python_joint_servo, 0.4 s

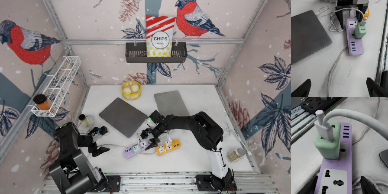R joints 44 123 74 -23 -52 -69, 209 79 31, -41 70 -59, 86 52 1, 71. L joints 35 73 46 -75 44 107, 185 289 133, 26 -66 -71, -93 -38 1, 91. Camera -115 69 875, 64 0 -77, -1 -100 0
right.servo_j([0.767, 2.152, 1.290, -0.398, -0.899, -1.213])
right.gripper.move(0.071)
left.servo_j([0.615, 1.271, 0.804, -1.313, 0.764, 1.871])
left.gripper.move(0.091)

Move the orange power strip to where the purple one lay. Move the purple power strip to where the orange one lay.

right.servo_j([0.672, 2.195, 1.366, -0.576, -0.902, -1.372])
left.gripper.move(0.092)
